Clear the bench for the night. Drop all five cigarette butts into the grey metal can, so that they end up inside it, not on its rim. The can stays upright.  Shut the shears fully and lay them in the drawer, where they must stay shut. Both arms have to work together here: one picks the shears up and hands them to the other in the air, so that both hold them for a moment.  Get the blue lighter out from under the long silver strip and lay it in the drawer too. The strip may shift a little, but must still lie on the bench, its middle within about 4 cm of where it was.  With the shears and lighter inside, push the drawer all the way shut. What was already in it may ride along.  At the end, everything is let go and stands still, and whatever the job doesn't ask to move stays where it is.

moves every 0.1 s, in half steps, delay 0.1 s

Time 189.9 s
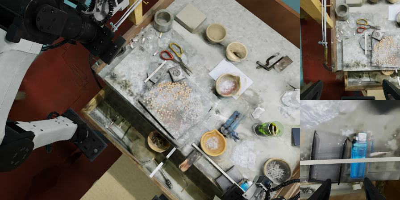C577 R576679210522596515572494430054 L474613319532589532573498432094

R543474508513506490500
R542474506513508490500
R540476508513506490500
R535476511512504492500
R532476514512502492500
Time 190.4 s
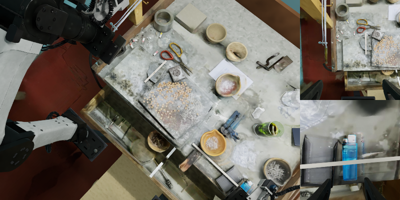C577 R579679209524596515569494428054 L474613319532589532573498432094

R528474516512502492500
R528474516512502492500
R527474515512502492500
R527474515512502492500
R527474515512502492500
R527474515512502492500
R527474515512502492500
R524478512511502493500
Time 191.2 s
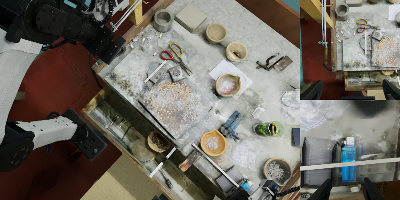C577 R580678209525596516568495427054 L474613319532589532573498432094

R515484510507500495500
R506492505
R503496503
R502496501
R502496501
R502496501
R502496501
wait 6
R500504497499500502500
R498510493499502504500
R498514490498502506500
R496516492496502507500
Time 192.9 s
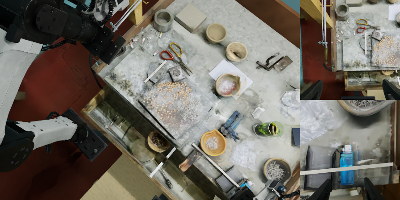C577 R583676210527594519568496427054 L474613319532589532573498432094

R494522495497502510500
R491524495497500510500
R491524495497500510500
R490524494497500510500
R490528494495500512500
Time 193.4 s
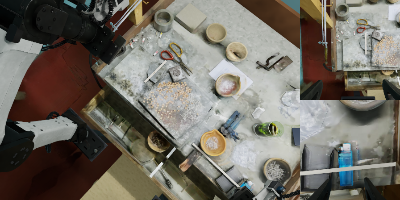C577 R582678210524595518567497426054 L474613319532589532573498432094

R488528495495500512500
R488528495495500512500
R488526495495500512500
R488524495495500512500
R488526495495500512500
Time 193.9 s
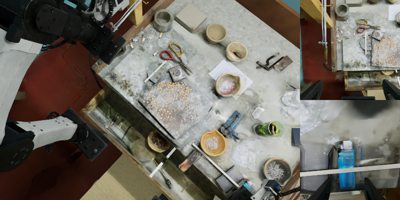C577 R581681209519597517567499426054 L474613319532589532573498432094

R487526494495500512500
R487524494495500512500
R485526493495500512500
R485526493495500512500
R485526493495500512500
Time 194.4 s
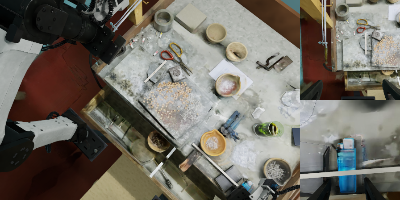C577 R580684209515598515567501426053 L474613319532589532573498432094

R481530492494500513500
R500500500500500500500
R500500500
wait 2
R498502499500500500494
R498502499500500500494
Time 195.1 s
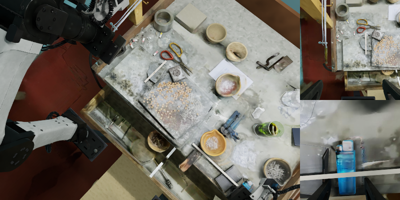C577 R581684209515598515567501426052 L474613319532589532573498432094

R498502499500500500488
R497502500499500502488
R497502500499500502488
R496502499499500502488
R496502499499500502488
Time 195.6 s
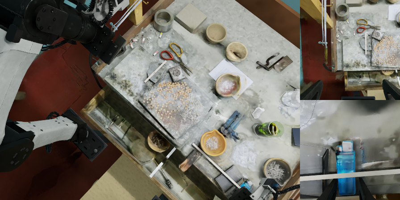C577 R581684209516598515567501426030 L474613319532589532573498432094

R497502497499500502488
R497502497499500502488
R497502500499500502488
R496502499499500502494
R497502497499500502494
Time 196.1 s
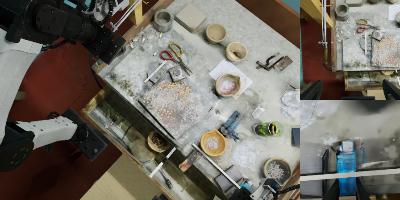C577 R581684209516598515568501426025 L474613319532589532573498432094

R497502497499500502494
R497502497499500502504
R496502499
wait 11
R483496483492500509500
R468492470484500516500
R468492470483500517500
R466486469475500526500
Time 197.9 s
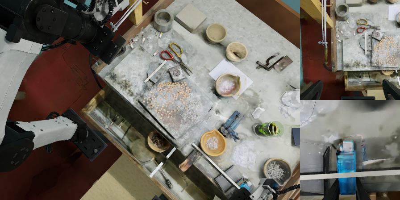C577 R580684209513598514567502426025 L474613319532589532573498432094

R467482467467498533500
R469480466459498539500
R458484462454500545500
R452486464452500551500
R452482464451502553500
